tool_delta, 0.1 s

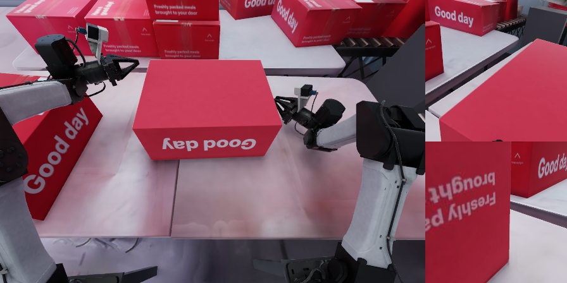R 267 473 504, -70 0 72, 72 -1 70, 17. L -236 334 509, 85 6 53, 53 -14 -84, 0. Camera 555, 3 84 54, 100 -3 0

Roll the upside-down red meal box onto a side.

R500500500500500500498 L500500500500500500500
